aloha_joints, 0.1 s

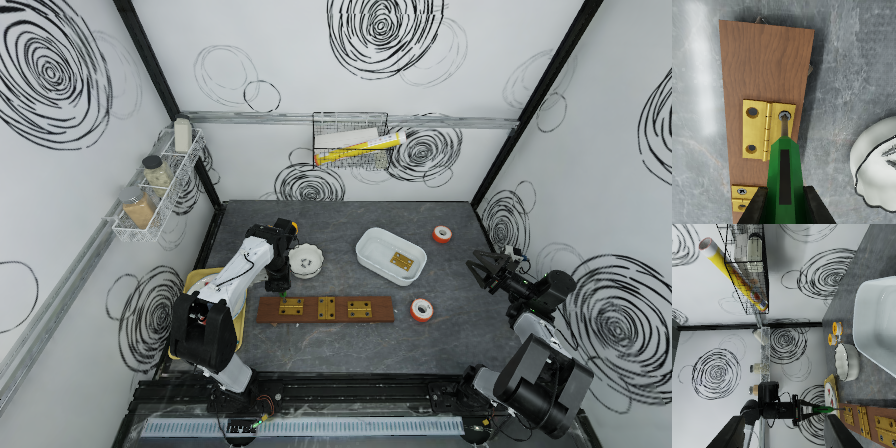R joints -40 70 29 43 -83 92, 298 -327 251, 71 71 0, -1 2 -100, 49. L joints -17 93 78 -76 0 -113, 268 223 135, -1 0 -100, 99 11 -1, 21. Camera -122 74 900, 64 -2 -77, 0 -100 2
[-0.300, 1.618, 1.358, -1.325, 0.002, -1.978, 0.23, -0.694, 1.220, 0.510, 0.747, -1.456, 1.603, 0.54]

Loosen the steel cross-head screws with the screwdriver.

[-0.297, 1.628, 1.341, -1.306, 0.001, -2.066, 0.00, -0.694, 1.220, 0.510, 0.747, -1.456, 1.603, 0.55]
